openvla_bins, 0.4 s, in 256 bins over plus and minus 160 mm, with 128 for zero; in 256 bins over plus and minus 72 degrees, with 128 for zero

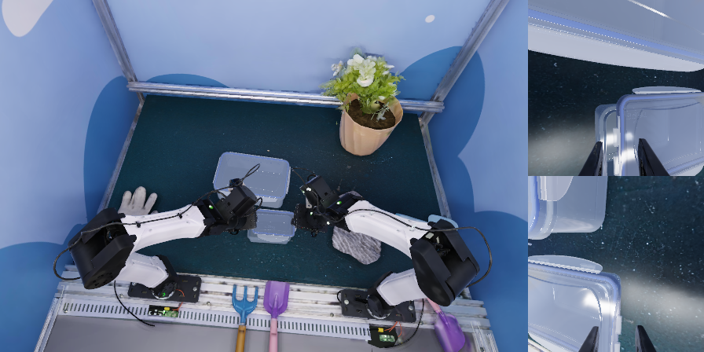R 103 142 990, -40 27 88, 91 26 33, 25. L -43 129 988, 36 11 93, 93 -15 -34, 25. Camera 987, 2 -52 -85

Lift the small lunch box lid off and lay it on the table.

128 128 128 128 128 128 69 128 128 127 128 128 128 69
